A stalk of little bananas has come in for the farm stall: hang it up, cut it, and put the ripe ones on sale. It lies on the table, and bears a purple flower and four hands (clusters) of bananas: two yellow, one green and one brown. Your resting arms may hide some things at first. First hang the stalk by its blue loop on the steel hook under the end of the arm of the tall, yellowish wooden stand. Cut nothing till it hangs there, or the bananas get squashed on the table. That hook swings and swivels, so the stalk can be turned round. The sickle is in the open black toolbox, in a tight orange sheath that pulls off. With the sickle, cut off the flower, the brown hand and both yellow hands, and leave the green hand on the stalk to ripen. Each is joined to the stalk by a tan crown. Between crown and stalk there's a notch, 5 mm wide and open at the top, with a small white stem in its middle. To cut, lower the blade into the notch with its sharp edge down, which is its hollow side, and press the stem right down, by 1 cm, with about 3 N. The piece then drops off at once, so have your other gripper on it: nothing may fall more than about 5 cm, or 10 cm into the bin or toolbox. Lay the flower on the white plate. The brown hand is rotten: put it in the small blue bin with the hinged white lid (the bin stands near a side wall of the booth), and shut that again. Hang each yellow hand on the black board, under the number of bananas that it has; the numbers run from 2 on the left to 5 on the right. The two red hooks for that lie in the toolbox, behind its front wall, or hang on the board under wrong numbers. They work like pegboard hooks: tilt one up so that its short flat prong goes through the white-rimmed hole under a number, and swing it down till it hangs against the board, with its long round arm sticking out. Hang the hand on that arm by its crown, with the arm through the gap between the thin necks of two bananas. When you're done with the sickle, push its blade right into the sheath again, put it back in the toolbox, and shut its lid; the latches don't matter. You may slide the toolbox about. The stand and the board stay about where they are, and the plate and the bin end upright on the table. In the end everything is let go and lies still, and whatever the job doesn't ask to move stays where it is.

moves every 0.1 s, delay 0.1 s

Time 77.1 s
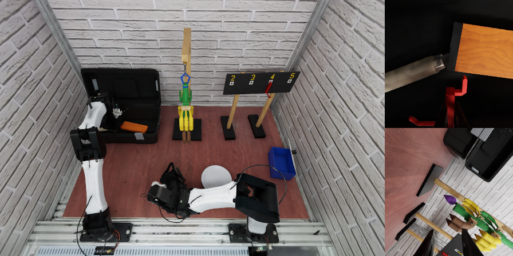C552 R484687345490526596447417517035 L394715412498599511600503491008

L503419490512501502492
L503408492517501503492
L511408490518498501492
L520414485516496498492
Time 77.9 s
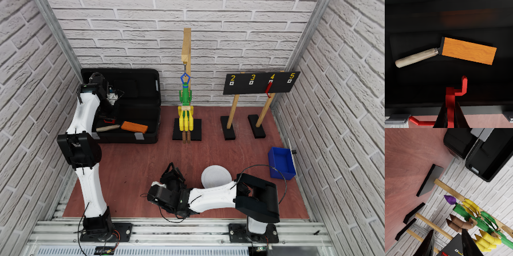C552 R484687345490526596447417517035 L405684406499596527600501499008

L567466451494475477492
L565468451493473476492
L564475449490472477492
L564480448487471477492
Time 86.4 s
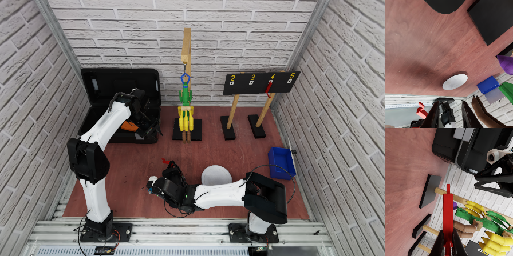C552 R484681346481530594473407524011 L464679378547588498567465565031

R579472494484527537490 L422516556531542518500
R576482508481530535490 L419520553530544521500
R572482518479531536490 L417524552529545524500
R565478527479532538490 L415530549527547526506
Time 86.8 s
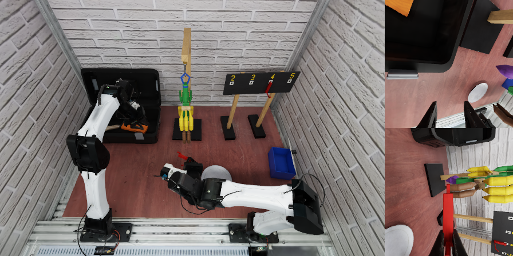C552 R503671346489540591520411541011 L445679393540591510588459523034

R559478530479532538490 L413532548525548528506
R553476536480530537490 L412536546523549531506
R548476539481527536490 L411538544522549532500
R544477541485523533490 L412541541519550534500
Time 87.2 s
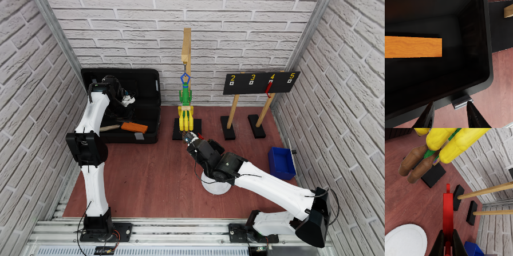C552 R521661360500555584567438541011 L424686404528594517594477473042

R539480541487519531490 L412542543519550535500
R537481540491514527490 L412545543517550536506
R538478540495512525490 L413548541514550538506
R540474539498510522490 L415552540512550539506
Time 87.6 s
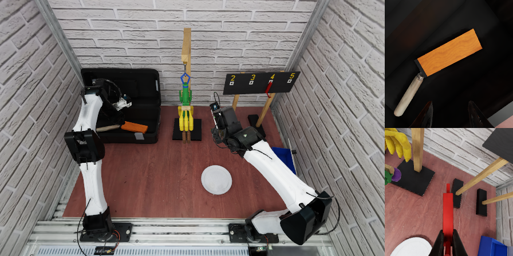C552 R536654378500564577591468527011 L404696413515596523572506431047

R541472539501508520490 L416554539510549540500
R544471536503506517490 L434540530507535531500
R547472533505505515490 L451529520504520523500
R549470532507504513490 L464519512502509515500
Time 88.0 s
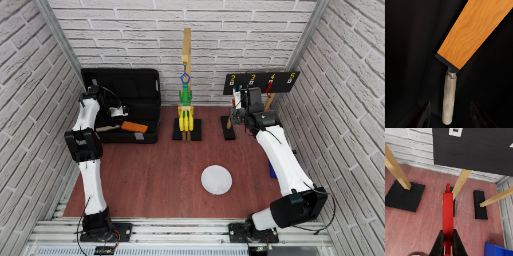C552 R552646393496563578598488514011 L388707421501596529532527409051

R549467532509504512490 L470514509502503511500
R530474522508501507490 L473515506501500509500
R511482510505499503490 L473515505500499508500
R497489501503498501490 L476515502499498506500
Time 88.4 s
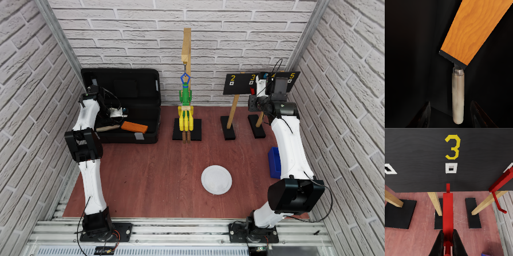C552 R568640403495558582600500507011 L386708423497595532523531408051

R496490499 L481512501499497504500
R498492499 L489505501500498503500
R499492499 L497498502
R500492499 L502496502
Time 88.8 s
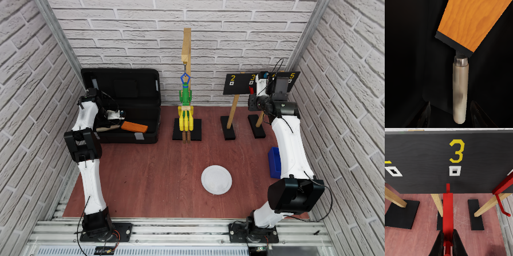C552 R567639403492557582600501509011 L379712423492595530523531408051

R502493499 L504497501
R503496498 L504497500
R503499498 L503497500
R502500498 L502497500
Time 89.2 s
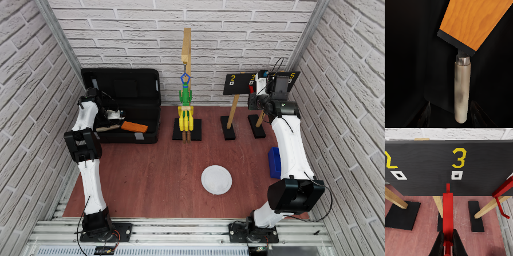C552 R566637403492556583600501509011 L379712423491595530523532408051

R502499498 L501497500
R501499498 L501498500
L501498500
L501498500
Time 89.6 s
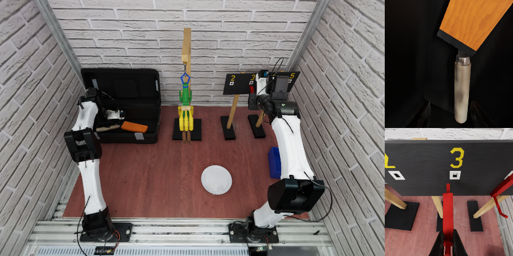C552 R567637403493556583600500509011 L379712423491595530523532408051

L501498499
L501498500
L501498500
L501498499
L501498499
L501498500
L501498500
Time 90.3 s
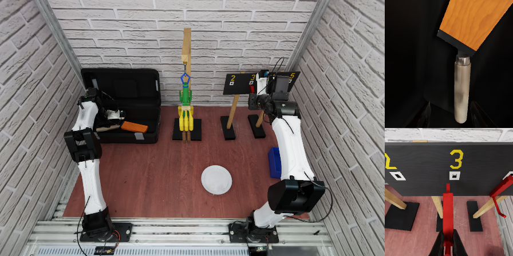C552 R567637403493555583600500508011 L379712423491595530523532408051

R500502500 L500498500
R500502500 L500498500
R501503501 L500498500
R501504502 L500498500
R502504504
R503505505
R504506506
R505506507
R505507508
R505508509
R506509510
R506509512
R505509512
R503509511
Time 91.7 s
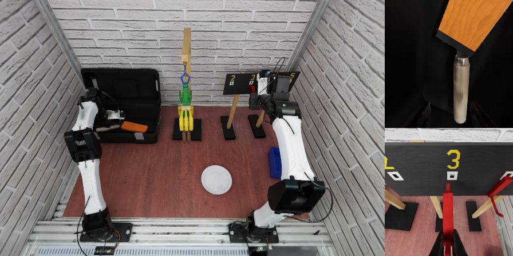C552 R568637403494555583600500508011 L379712423492595530523531408051

R503508511
R502507510
R502507509
R501504505
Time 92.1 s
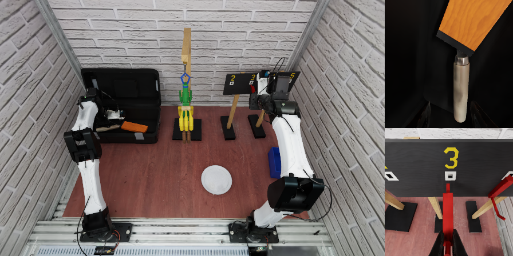C552 R568639405493556583600500508011 L379711423492595530523531408051

hold
hold
hold
hold
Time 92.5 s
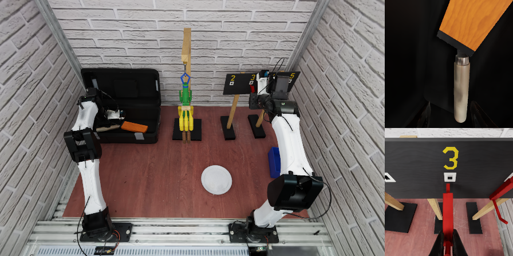C552 R569639406493555583600500509011 L379711423491595530523532408051

hold
hold
hold
R501500499
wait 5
R500500499
R501500499
hold
hold
hold
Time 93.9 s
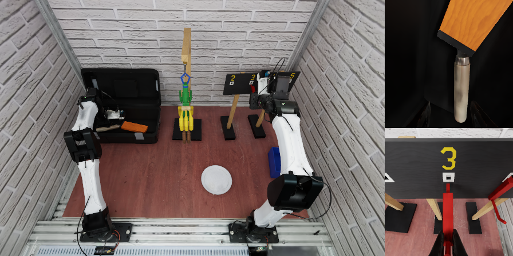C552 R569639406493555583600500509011 L379711423491595530523532408051

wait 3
R500498501
R500496502502500500490
R500494503503500500490
R501492505504500499490
R501490506505500499490
R501488507506500499490
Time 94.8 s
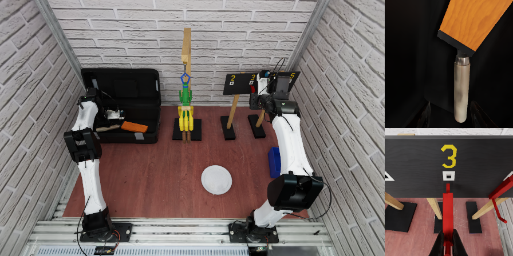C552 R569639406493556583600500509011 L379711423491595530523532408051

R501487507506501500490
R501487508507501500490
R501488507506501500490
R501490506505501500490
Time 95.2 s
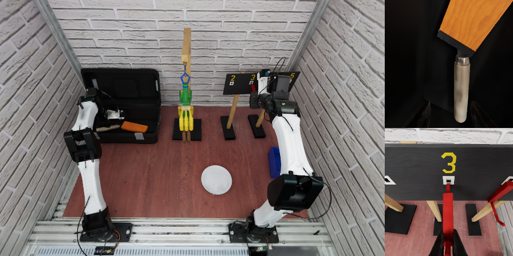C552 R569638407493554584600499509011 L379711423491595530523532408051

R501492504504500500490
R501493504504500500490
R501493504503501500490
R500493504503501500490
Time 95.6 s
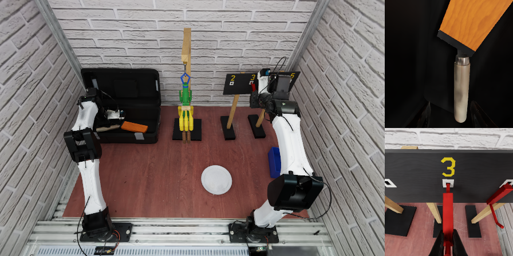C552 R569637407493552585600499509011 L379711423491595530523532408051

R500495503
R500495503
R501496502
R501496502
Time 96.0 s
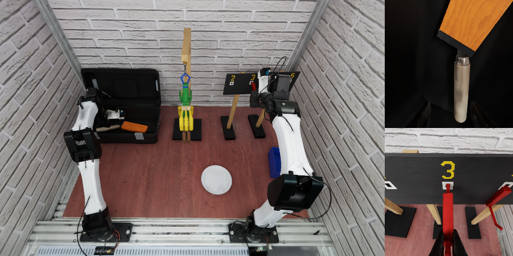C552 R569637408493552585600499509011 L379711423491595530523532408051

R501496502
R501496502
R501496502
R501496502
R501496502
R501496502
R501496502
R500497502
R501496502
R501495503503500500490
R501493503504500500490
R500493504504500500490
R500493504504500500490
R500493504504500500490
R500493504504500500490
R500493504504500500490
R500493504504500499490
R500493504504500499490
R500493504504500499490
R501493504504500499490
R501493504504500499490
R501493504504500499490
R501493504504500499490
R501493504504500499490
R501493504504500499490
R500496502502500500490
R500499500501500500490
hold
R500502498499500500490
R500504497498500500490
R500506496
R500508494496500500490
R500510493495500500490
R499511492494500500490
R499511492494500500490
R500511492494500500490
R500511492494500500490
R500511492494500500490
R500511492494500500490
R500511492495500500490
R500511493495500500490
R499511493495500500490
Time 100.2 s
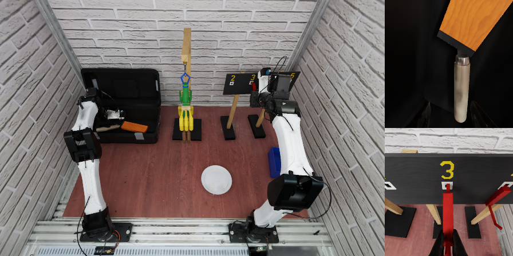C552 R569637408493552585600499508011 L379711423491595530523532408051

R499510493495500500490
R499510493495499500490
R499507495496499501490
R498504496
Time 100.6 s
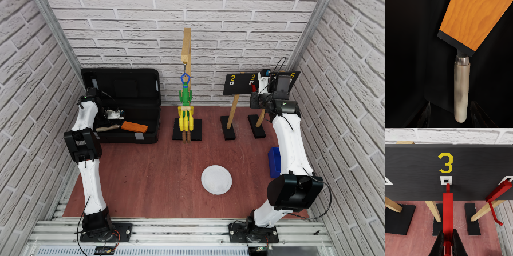C552 R570638407494555584600499508011 L379711423491595530523532408051

R498502498
hold
hold
hold
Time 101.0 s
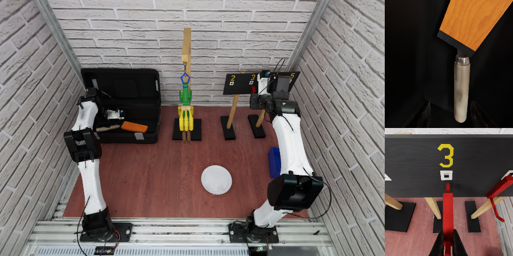C552 R570640406494556582600500508011 L379711423491595530523532408051

R498499500
hold
hold
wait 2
R500499496
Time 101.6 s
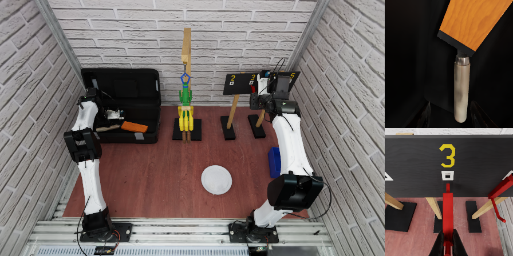C552 R569639406493556582600500508011 L379711423491595530523532408051

R499499492
R498499492
R496499495
R494500500
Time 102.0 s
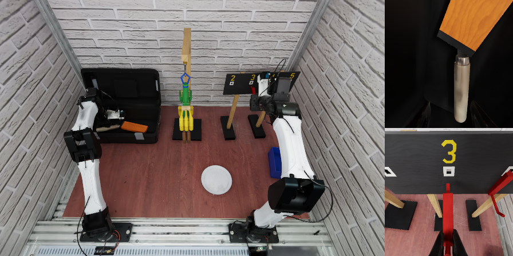C552 R569639403493556583600500509011 L379711423491595530523532408051

R493502504
R494502505
R498502506
R502502507
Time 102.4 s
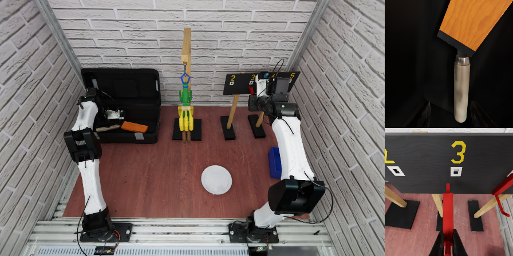C552 R567639403491556582599500510011 L379711423491595530523532408051

R504502508
R504501509
R505502510
R506501511
R506502512
R507501513
R506501512
R506501511
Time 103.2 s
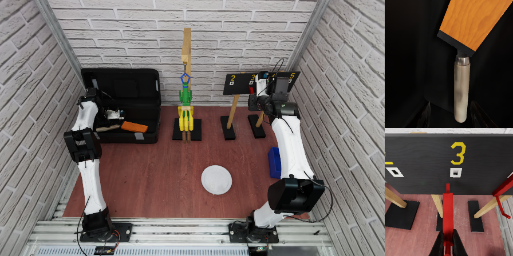C552 R567639404491556583599500510011 L379711423491595530523532408051

R504502509
R504502508
R504502509
R504502509
R503502508
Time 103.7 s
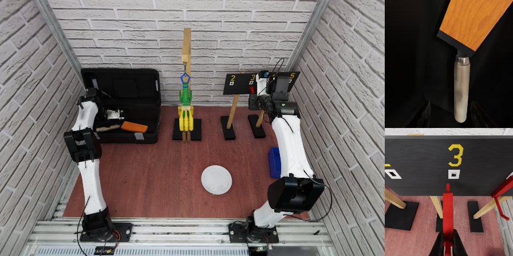C552 R568639405492556583600500510011 L379711423491595530523532408051

R503501504
R502498502
R502497501
R501497501
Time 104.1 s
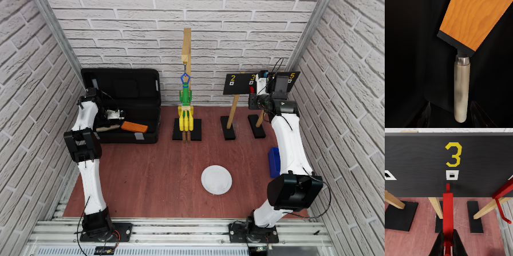C552 R568640406492556582600500509011 L379711423491595530523532408051

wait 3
R501501500
R502502500
R502503500
R502505500500501500490
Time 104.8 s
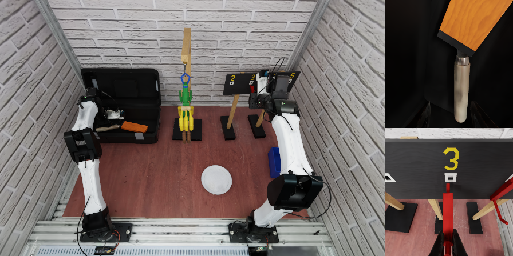C552 R569639406493555583600500509011 L379711423491595530523532408051

R501505499
R500506499
R499507498
R499508497
